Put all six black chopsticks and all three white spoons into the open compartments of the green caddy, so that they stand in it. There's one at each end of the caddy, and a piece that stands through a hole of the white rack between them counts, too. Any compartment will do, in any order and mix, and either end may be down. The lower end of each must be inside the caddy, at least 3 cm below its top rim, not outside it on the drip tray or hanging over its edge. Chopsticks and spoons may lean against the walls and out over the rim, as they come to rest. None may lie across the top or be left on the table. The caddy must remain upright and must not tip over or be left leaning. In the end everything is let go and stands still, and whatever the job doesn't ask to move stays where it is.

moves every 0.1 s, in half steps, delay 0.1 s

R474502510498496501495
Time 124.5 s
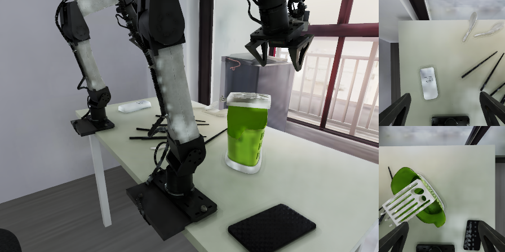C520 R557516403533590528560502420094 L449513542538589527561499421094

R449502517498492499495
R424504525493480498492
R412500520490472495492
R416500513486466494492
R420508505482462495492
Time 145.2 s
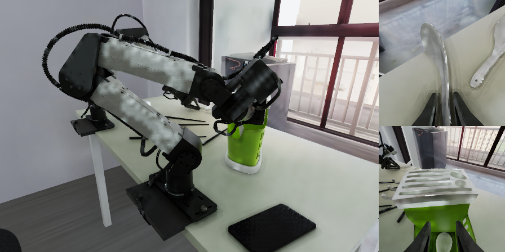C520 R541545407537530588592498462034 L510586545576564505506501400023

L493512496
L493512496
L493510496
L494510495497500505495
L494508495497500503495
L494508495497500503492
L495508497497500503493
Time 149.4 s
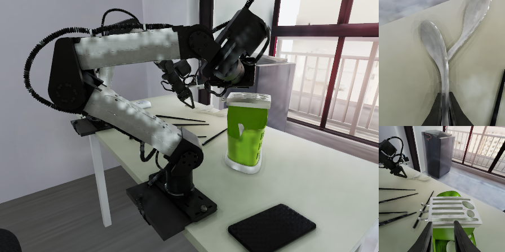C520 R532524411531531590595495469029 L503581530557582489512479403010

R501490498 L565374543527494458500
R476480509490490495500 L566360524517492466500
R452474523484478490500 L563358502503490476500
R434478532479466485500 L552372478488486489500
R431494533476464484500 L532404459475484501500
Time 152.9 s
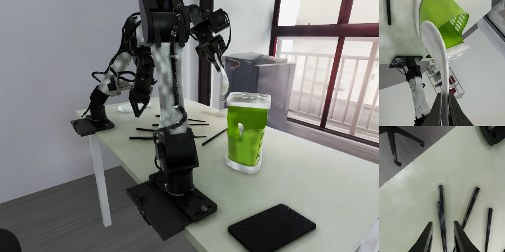C520 R453564450477597504498495600028 L526521458532559426588453501010

R486548502489488493500 L529474456484500488500
R492544502493492496500 L526472461485500486500
R495538504497496497500 L526476467489502483500
R495536504 L524478470489502483500
R496538501 L523472472490502480500
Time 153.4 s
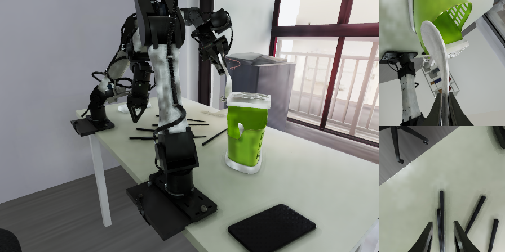C520 R450569451479598500494498600028 L528521452532556423590456506010

R497544497494496495500 L521470473492502480500
R500548492493498496500 L521468473492504480500
R499550490493498496500 L519466473494504479500
R503546489493498496500 L519468480494502479500
R504542486490498495500 L520468484494502479500
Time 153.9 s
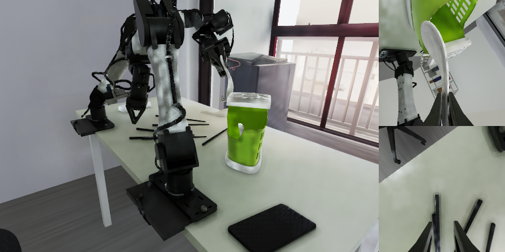C520 R449571452479598502493496600028 L529522448532554422590457507010

R504538486490498495500 L520470490496502478500
R506536486490498495500 L519470492496502478500
R506532486492498494500 L517472493496502478500
R506530486493498496500 L517472493496502478500
R504528486493498496500 L515470493496504480500
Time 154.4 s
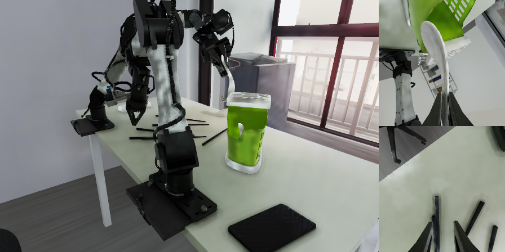C520 R449573452479598501493497600028 L530522447533554422590456508010

R503520491495498497500 L513466494496504480500
R501508496 L509468495497504484500
L505472496498502486500
L503476497497502490500
L501484498498502494500
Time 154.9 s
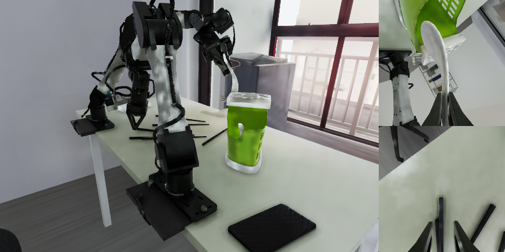C520 R449577451481598498492500600028 L531520447536551421587451508010

hold
L500504500
L500510500
L501512502
L501512502
L500512500
L500512500
L500510500
L501512502
L501510502
R502506499 L510526499
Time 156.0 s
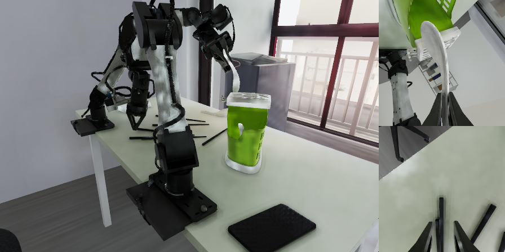C520 R449577451481598498492500600028 L531517446537549421585448507010

R506512498 L518542497
R506522500 L534566494
R504528505 L545592491
R503526510 L549602489
R503530510 L553612490
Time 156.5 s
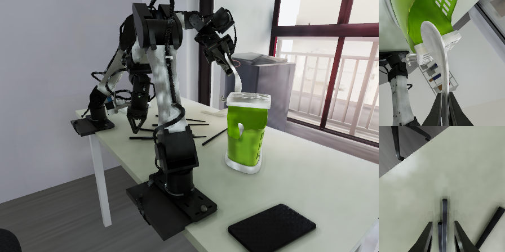C520 R450580449481598497491501600028 L534521446536549421585448507010

R503534510 L555610490
R502534508 L552598491
R502536508 L552600491
R504536505 L552602491
R504530505 L546594493
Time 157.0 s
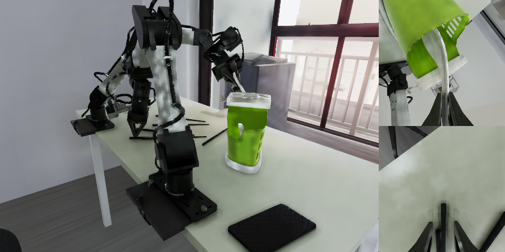C520 R450584450480598499491499600028 L542538444535549420586449506010

R504524505 L540582494
R504518505 L530556495
R506518505 L524536497
R505518503 L520524498
R507518502 L518524499
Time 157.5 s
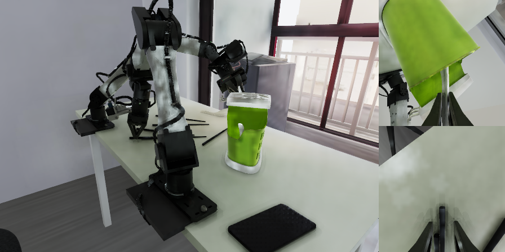C520 R449585450480598500491498600028 L545546443535549420586450506010

R506518500496504499495 L516526499500496500521
R506516500495504497495 L516526499500498500521
R504514499496502499492 L515526500500498500513
R502508501498502499492 L514528498
R501506502498502499492 L510526499
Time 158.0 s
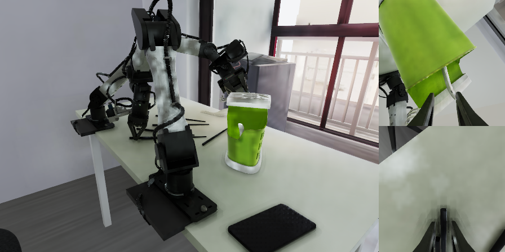C520 R450586450481598498491500600019 L546546443536549420585448506030

R501506504500502500492 L506518500
R501506504500502500494 L504508501
R501506504499502498495
R503506503499502498495
R503506503499502498495
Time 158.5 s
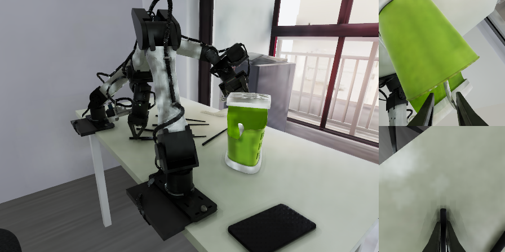C520 R449586450480598498491500600007 L547548443536549420585448507030

R501506504499502498495
R501506504499502498495
R503506503499502498506
R503506503 L494484516
R503506503 L488466529502498499500
R503506503 L482448551510500493500
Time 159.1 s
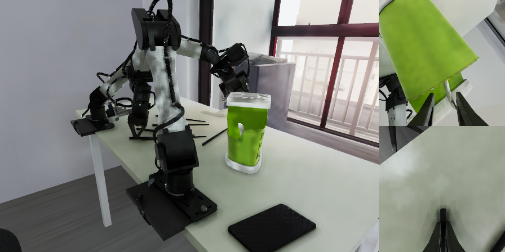C520 R449586450480598498491500600007 L547549443536549420586449507030

R502506501 L476434568518502484500
R501504502 L476424587527504473500
R501504502 L474420593535506464500
R508478498 L471416592542510458500
R513452494500504500500 L470414586544514453500
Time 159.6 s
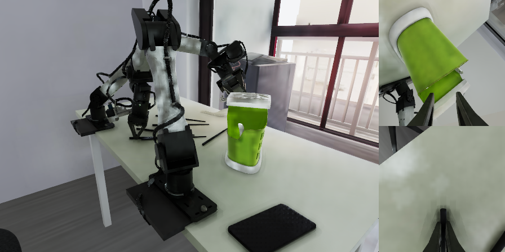C520 R449586450480598498491500600007 L546548453538556426583444499030

R521426494503510503500 L471424586547518455525
R527398492504516507500 L470436588549518456525
R531374493510528514500 L471450592551518460513
R528356496518534520500 L471458592552520464500
R525356493520540525500 L469466591553522467500
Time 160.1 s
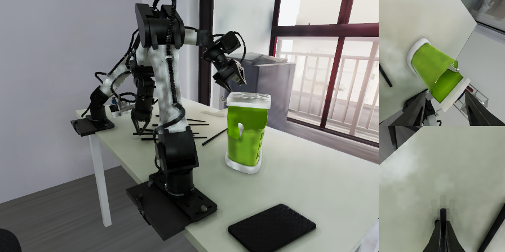C520 R454579450480598501499499600007 L544543467545564438567430476055

R525372484517544528500 L469474591553524469500
R525390478513548530500 L470476588554526471500
R523398479512548532500 L472474588556526471500
R522398483514548533500 L471476586555528473500
R522394489519548536500 L471478586555528475500
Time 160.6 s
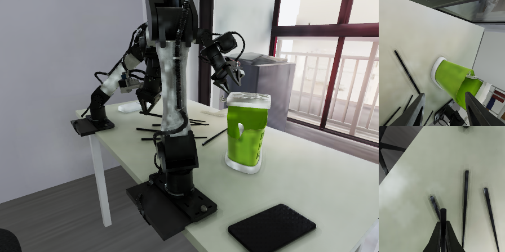C520 R461561450473594519527489596007 L543547481547574452552433447055

R524394491522548537500 L469484584556530479500
R524392497526546538500 L469490584555532481500
R526390505528544538500 L470496582556532485500
R528388508530544539500 L470500580555534488500
R530388510532542538500 L471508578554534492500
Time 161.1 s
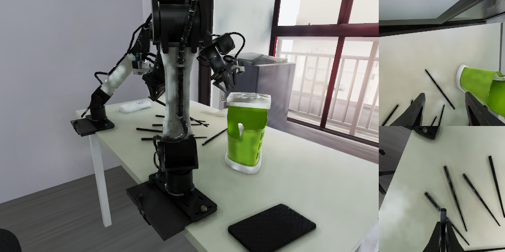C520 R469548450469587537557486581007 L543551494548581467533448422055

R532390509534542538500 L471516578555536494500
R536386510537540539500 L472526575554536498500
R539386511539540539500 L472536575553536503500
R541384513541538538500 L476540574551538503500
R541384513544536535500 L478554571550538508500
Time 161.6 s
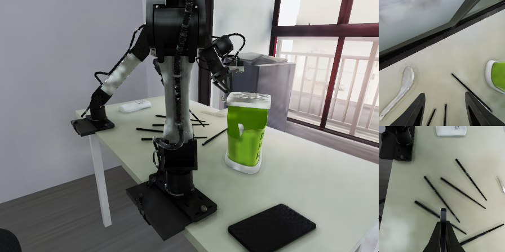C520 R479535452470576558580488558007 L541555505547586482513473405055

R546384513546534534500 L478576571547536511500
R548384513548532534500 L481592568541532513500
R552382514549530531500 L484598559531524512500
R550380512550528529500 L489594553523516506500
R551378510552526526500 L491562540515510502500
